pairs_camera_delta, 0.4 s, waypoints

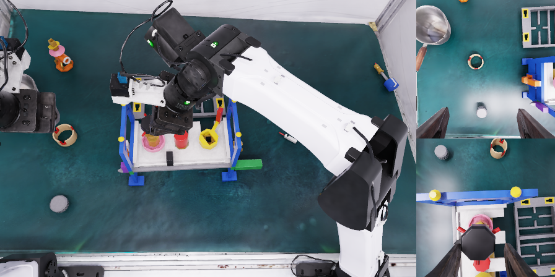R -103 -37 615, -54 37 76, 1 -89 45, 52. L -320 -40 560, -5 4 100, 100 1 5, 75. Camera 724, 5 -44 -90

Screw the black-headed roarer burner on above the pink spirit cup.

R: position x=-5 y=+7 z=+8 rotation rx=-0.4 ry=+0.0 rz=-0.2 grip=+1 | L: position x=+0 y=+0 z=+0 grip=+1
